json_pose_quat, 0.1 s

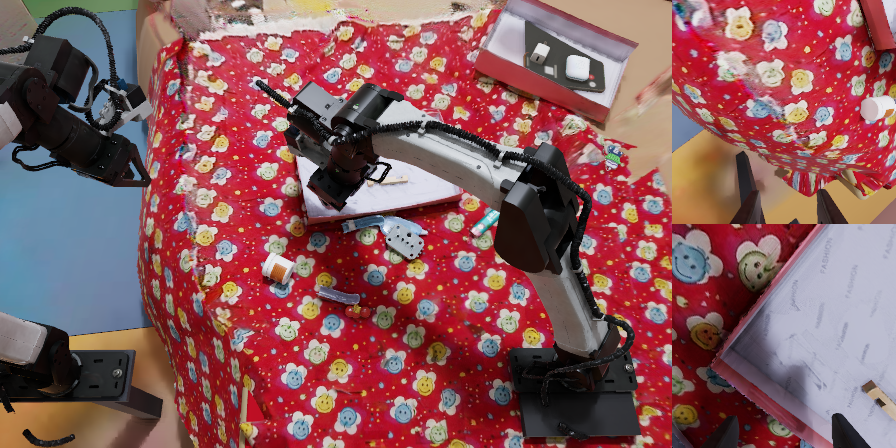R 286 -31 90, 9 12 -99, 78 -63 -1, 55. L 266 280 178, 3 -40 -91, -44 -83 35, 34. Camera -152 -13 894, 43 -2 -90, -1 -100 1
{"right": {"position": [0.286, -0.031, 0.090], "rotation": [0.035, -0.899, -0.431, -0.067], "gripper": 0.055}, "left": {"position": [0.266, 0.280, 0.178], "rotation": [0.197, 0.953, -0.220, 0.063], "gripper": 0.034}}

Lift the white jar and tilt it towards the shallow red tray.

{"right": {"position": [0.227, 0.021, 0.102], "rotation": [0.070, -0.872, -0.470, -0.120], "gripper": 0.056}, "left": {"rotation": [0.196, 0.953, -0.220, 0.063], "gripper": 0.035}}
